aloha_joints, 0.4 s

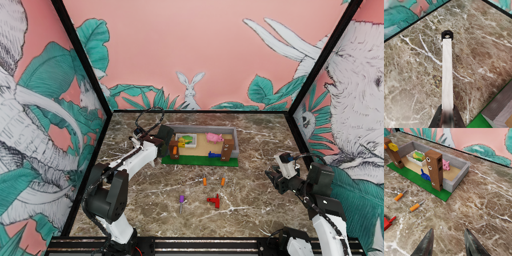R joints -13 39 34 -34 -38 -27, 246 -259 191, 74 44 -51, 52 -86 1, 40. L joints -24 98 68 -40 -42 -61, 385 283 124, 47 54 -70, 75 -66 0, 12. Camera -106 61 884, 64 0 -77, 1 -100 1
[-0.422, 1.715, 1.192, -0.699, -0.741, -1.069, 0.13, -0.231, 0.684, 0.597, -0.590, -0.655, -0.476, 0.44]

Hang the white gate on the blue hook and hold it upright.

[-0.456, 1.596, 1.339, -0.872, -0.706, -0.953, 0.00, -0.231, 0.685, 0.597, -0.590, -0.657, -0.476, 0.44]
